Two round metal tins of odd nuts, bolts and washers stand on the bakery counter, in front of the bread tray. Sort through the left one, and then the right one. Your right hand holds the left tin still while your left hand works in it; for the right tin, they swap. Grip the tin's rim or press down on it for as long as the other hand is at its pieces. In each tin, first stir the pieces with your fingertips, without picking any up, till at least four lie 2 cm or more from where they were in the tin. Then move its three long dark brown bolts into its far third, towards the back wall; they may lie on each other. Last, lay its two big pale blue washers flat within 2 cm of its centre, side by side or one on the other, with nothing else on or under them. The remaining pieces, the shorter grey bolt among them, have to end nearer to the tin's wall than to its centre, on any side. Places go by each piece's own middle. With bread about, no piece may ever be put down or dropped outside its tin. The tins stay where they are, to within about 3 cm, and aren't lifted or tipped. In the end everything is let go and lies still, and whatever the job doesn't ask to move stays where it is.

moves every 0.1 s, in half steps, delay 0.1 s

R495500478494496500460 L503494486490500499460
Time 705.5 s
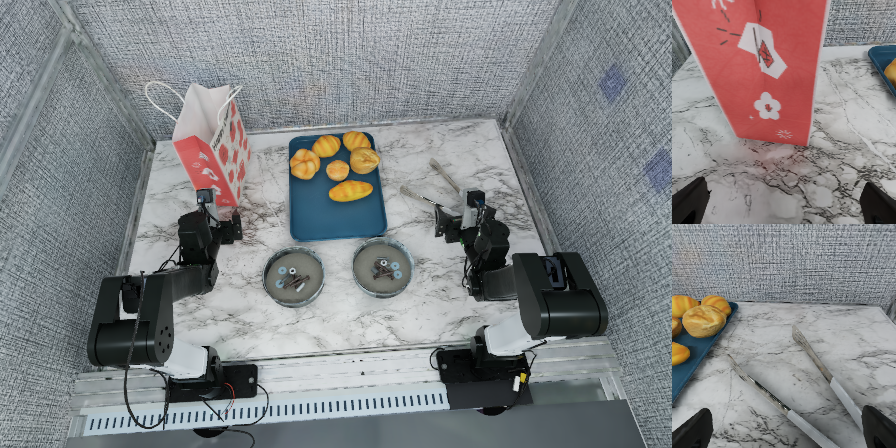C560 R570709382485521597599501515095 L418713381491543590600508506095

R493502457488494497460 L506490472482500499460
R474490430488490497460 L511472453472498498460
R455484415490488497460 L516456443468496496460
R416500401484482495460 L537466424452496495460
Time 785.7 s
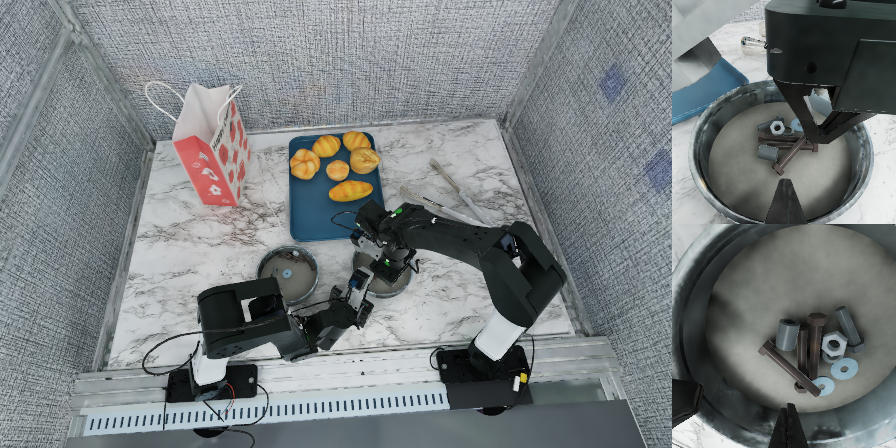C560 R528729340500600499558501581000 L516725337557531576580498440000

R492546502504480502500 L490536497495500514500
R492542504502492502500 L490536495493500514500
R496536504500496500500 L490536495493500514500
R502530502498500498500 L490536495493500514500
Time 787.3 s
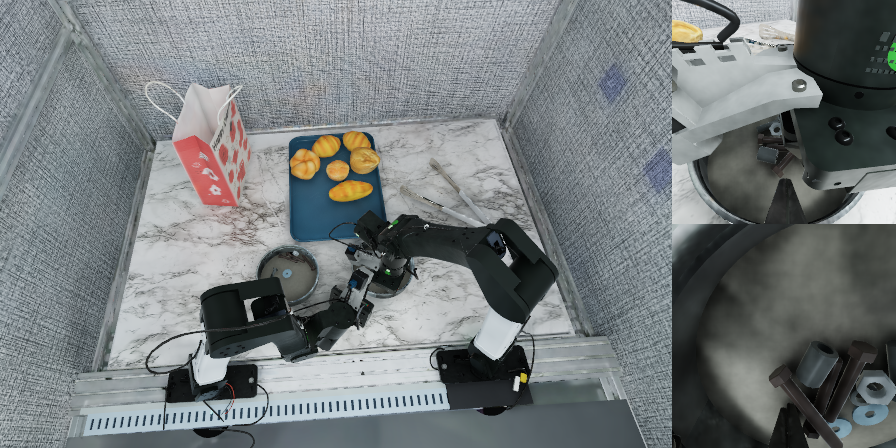C560 R528736340500600500546500589000 L516725337557530576580498440000

R495496556498496498500 L490534495493500514500
R490496560 L490534495493500514500
R479496555500498498500 L490534495493500514500
R473494554 L490536495493500514500
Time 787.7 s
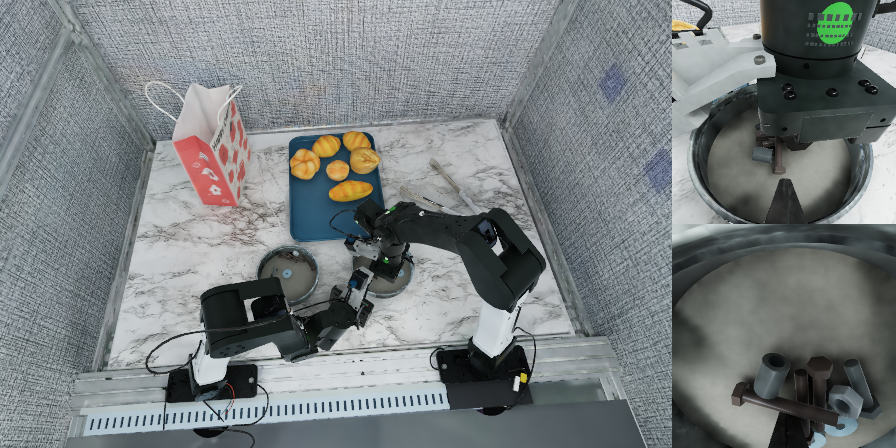C560 R527736347501600497546502589000 L516725337557530576580498440000

R457494543504502500500 L490534495493500514500
R448494533 L490534495493500514500
R445490509506502502500 L490534495493500514500
R442486490508502504500 L490536495493500514500
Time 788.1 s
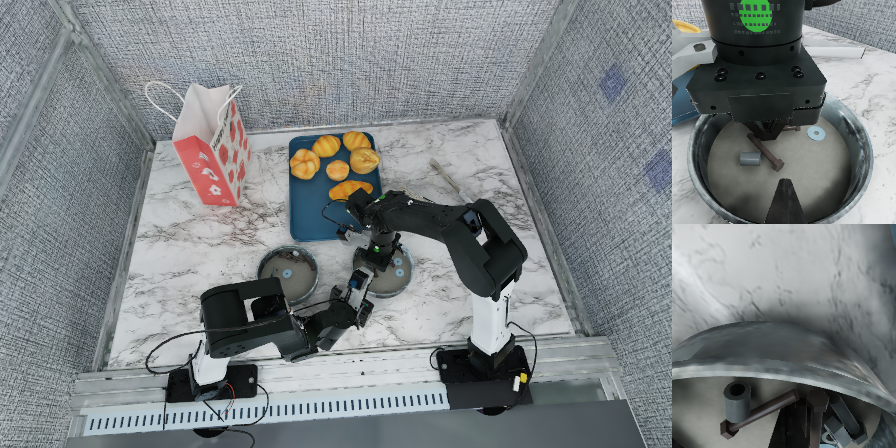C560 R522736353501600498547501588000 L516725337557530576580498440000

R454484469506502506500 L490534495493500514500
R466482464508502506500 L490534495493500514500
R492484461506502506500 L490536495493500514500
R515484457506500506500 L490536495493500514500
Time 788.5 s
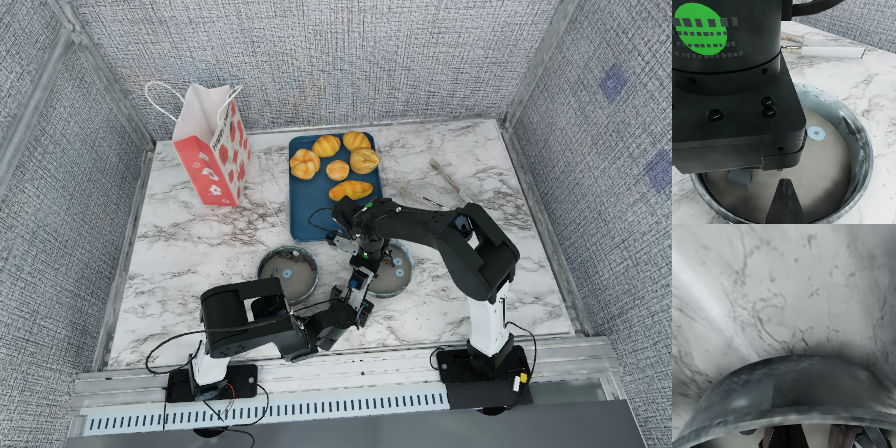C560 R516736348500600501545499589000 L516725337557530576580498440000

R534484468502500504500 L490534495493500514500
R545486481502498504500 L490534495493500514500
R546490505500498502500 L490534495493500514500
R547492523500498502500 L490534495493500514500
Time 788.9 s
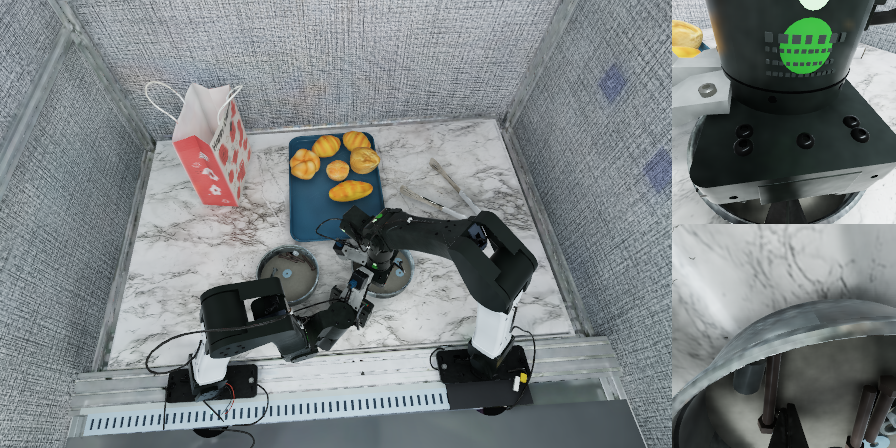C560 R522736344501600501545499589000 L516725337557530576580498440000

R532494538498498500500 L490536495493500514500
R518496541496496498500 L490534495493500514500
R497496546496494498500 L490534495493500514500
R487496551 L490536495493500514500
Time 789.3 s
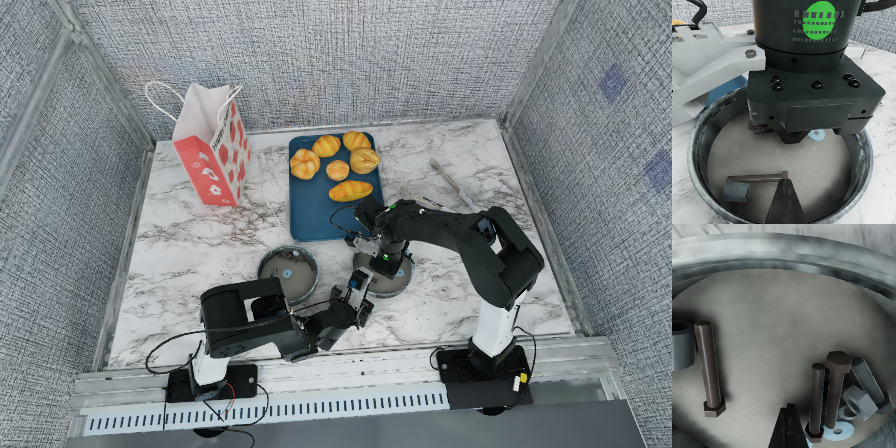C560 R527736349501600499547500588000 L516725337557530576580498440000

R483494555500496500500 L490536495493500514500
R480494557 L490534495493500514500
R485488545502500502500 L490534495493500514500
R488482531 L490536495493500514500
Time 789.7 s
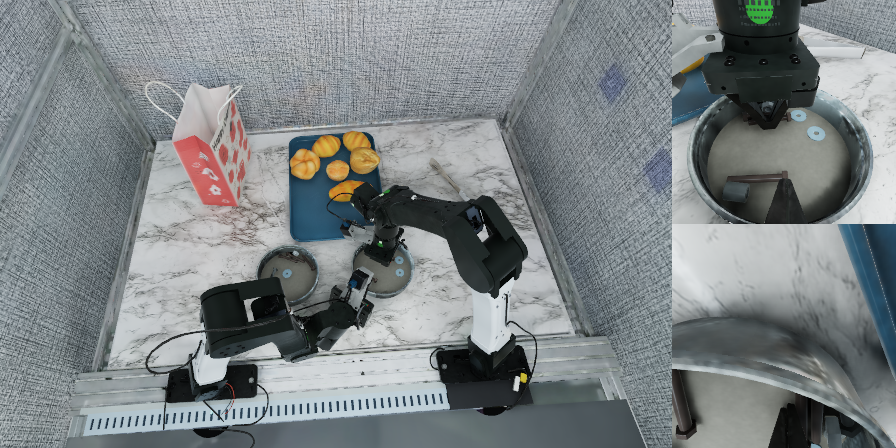C560 R525736357502600497546502589000 L516725337557530576580498441000

R494464526508506502500 L490534495495500514500
R497446522510514503500 L490534495495500514500
R509432509512546503535 L488534495495500514500
R522420495514576505535 L488534495495502514500
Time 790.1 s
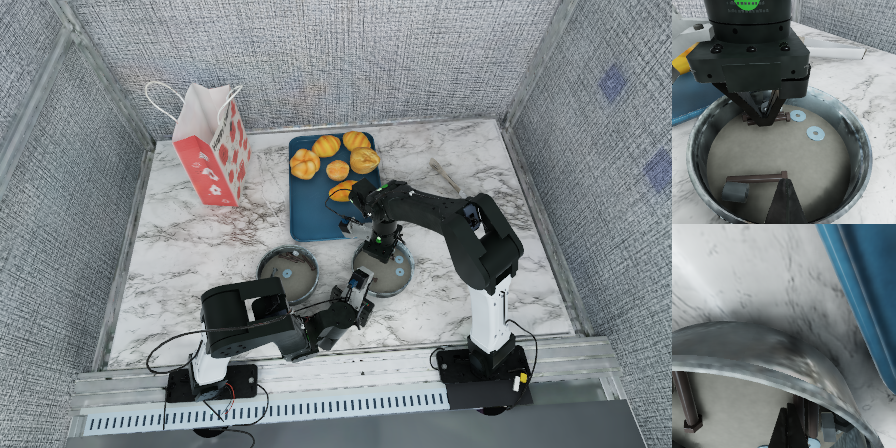C560 R524734357502600495549503587006 L516725337557530577581497441000

R539432478512598503523 L488534495493502514500
R553458457504606500500 L488534495493502516500
R542482461496578498500 L488534495495500516500
R524490475496550498500 L488532495495500514500
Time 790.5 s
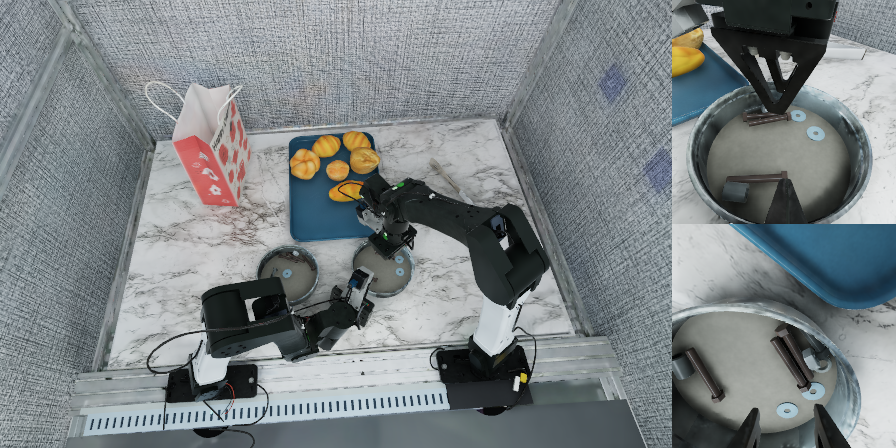C560 R529727354499600500580500560034 L516725337557530577581497441000

R506486492500526500500 L488532495495502514500
R502486496502514500500 L488532495495502514500
R502486496502508500500 L488532493495502514500
R502486496 L488534495495500514500
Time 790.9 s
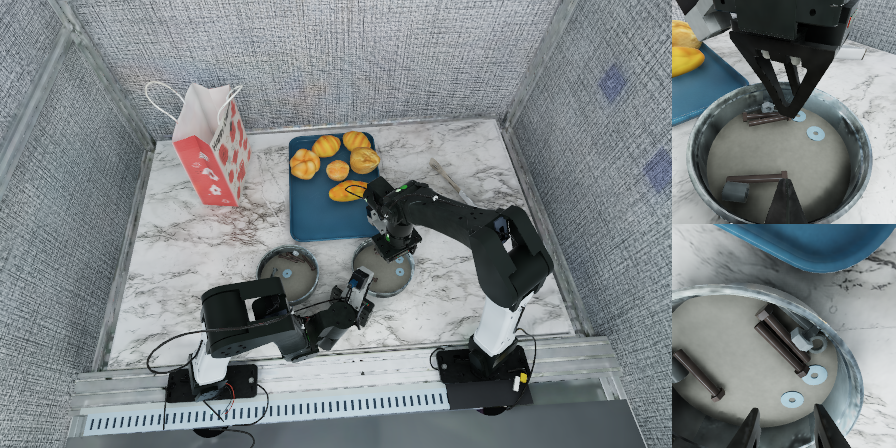C560 R531727353500600499588500548034 L516725337557530577581497441000

R502486496 L488534495493500514500
R502488498 L488534495493500516500
R502492500 L488534495495502516500
L488532495495502514500
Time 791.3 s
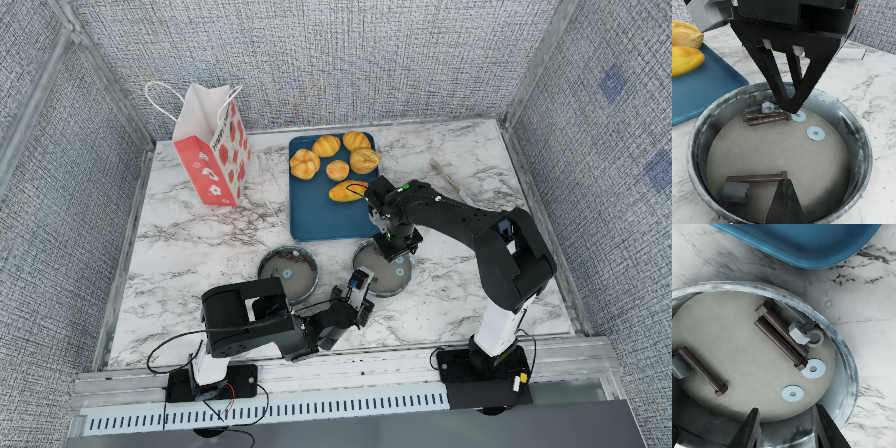C560 R531725353500600499589500546034 L516725337557530577581497441000

L488532495495500514500
L488532495495500514500
L488534495495500514500
L488534495495502514500
R457504487497456510491 L488534495493502514500
R416506471495416520491 L488534493493502516500
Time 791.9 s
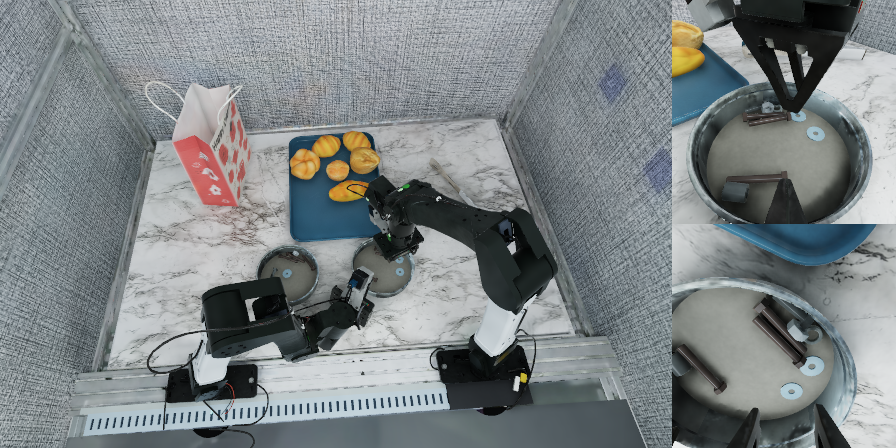C560 R531725352501600499588500547033 L516725337557529577581497441000

R396518460492396526495 L488534495495502516500
R390530457490392527500 L488532495495500514500
R429542474491432517500 L488532495495502514500
R459542487493468510500 L488532495495500514500
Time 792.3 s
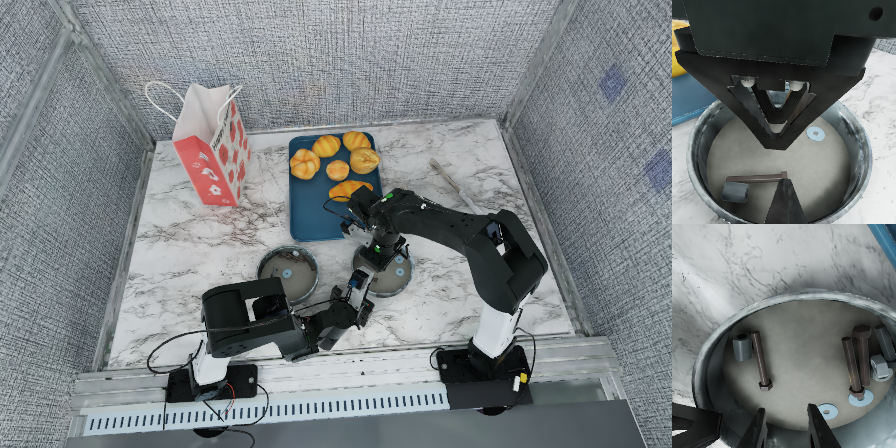C560 R519728345494600494555508583026 L516725337557529577581497441000

R480530499498490508500 L488534495495500514500
R490522501500498508500 L488534495493502516500
R494520498498498506500 L488534493493502516500
R494516496496498506500 L488534493495502516500
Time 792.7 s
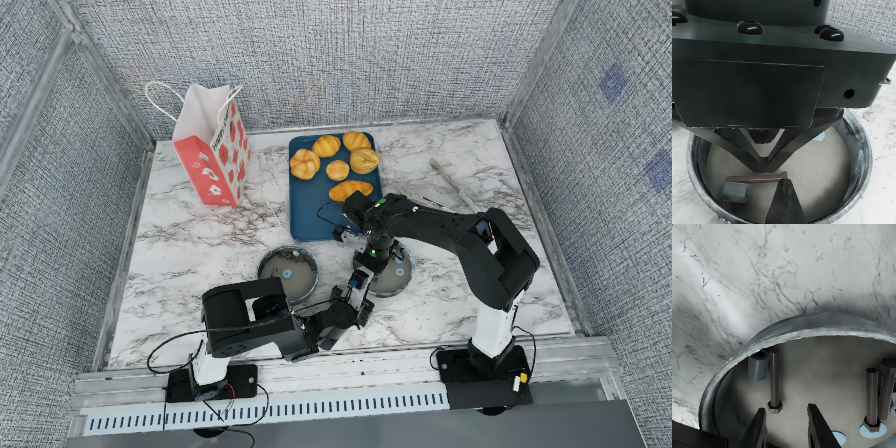C560 R518730346493600494553508584026 L516725337557529577581497441000

R490510497496496506500 L488532495495502514500
R490510495496496506500 L488532495495500514500
R492510496496498504500 L488532495495500514500
R492510496496498504500 L488534495495502514500
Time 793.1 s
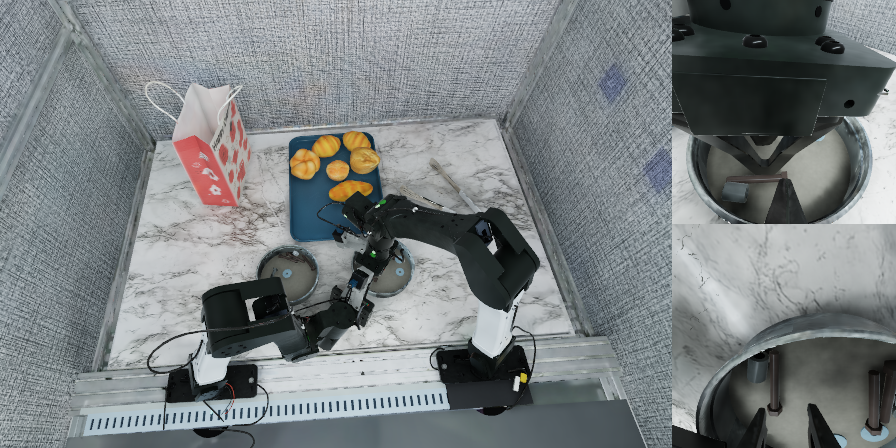C560 R518731346492600495552509585026 L516725337557529577581497441000

R494510496 L488534495495502514500
R496510496 L488534493493502516500
R498510496 L488534493493500516500
R500508496 L488534495493500516500
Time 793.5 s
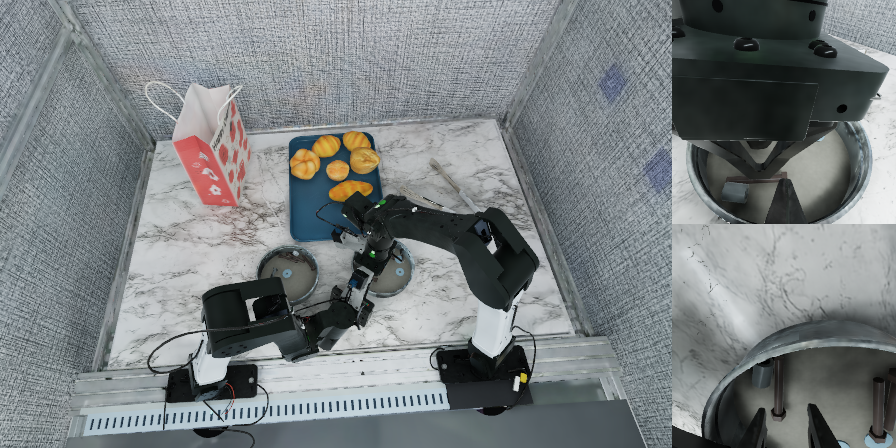C560 R516731345490599493551511585026 L516725337557529577581497441000

R502504498 L488532495495502514500
L488532495495502514500
L488532495495502514500
L488534495493500516500
R504514496496500498500 L488534493493500516500
R506526494492500494500 L488532495495502514500
R508532493491500491500 L488532495495502514500
